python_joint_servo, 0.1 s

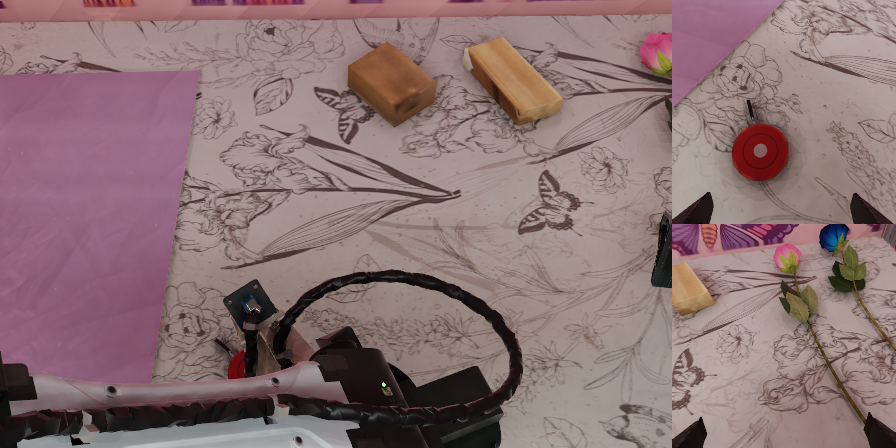R joints -3 87 20 39 -1 4, 374 -323 83, 89 -4 -46, -8 -99 -7, 92. L joints -66 108 66 -55 -46 -105, 233 76 72, 62 37 -69, 56 -82 7, 79. Camera -3 -1 703, 53 5 -85, 2 -100 -4
right.servo_j([-0.060, 1.515, 0.356, 0.685, -0.024, 0.072])
right.gripper.move(0.092)
left.servo_j([-1.153, 1.894, 1.154, -0.954, -0.800, -1.836])
left.gripper.move(0.079)

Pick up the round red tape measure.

left.servo_j([-1.154, 1.902, 1.165, -1.024, -0.807, -1.842])
left.gripper.move(0.078)
